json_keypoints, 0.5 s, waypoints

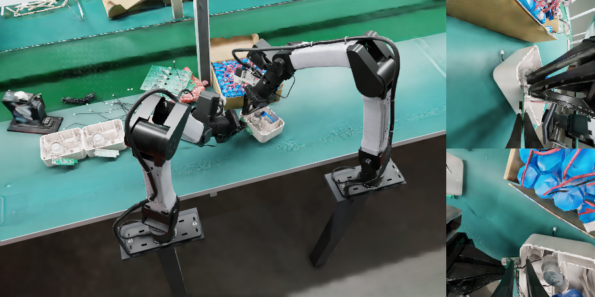R 302 -22 72, 0 51 -86, 35 -80 -48, 13. L 260 1 58, 25 -81 -53, -15 -57 81, 2. Camera -443 269 1004, 55 -16 -82, -27 -96 0
{"right": {"points": [301.5, -83.8, 175.2, 295.8, -9.0, 80.1, 307.3, -35.5, 64.3]}, "left": {"points": [230.0, 98.2, 121.7, 258.1, -5.4, 66.9, 261.4, 7.3, 49.1]}}

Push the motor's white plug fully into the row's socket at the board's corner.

{"right": {"points": [301.4, -83.3, 177.6, 297.7, -13.3, 79.7, 304.7, -29.3, 70.0]}, "left": {"points": [228.6, 97.9, 121.5, 256.9, -4.8, 65.4, 259.7, 6.7, 49.3]}}
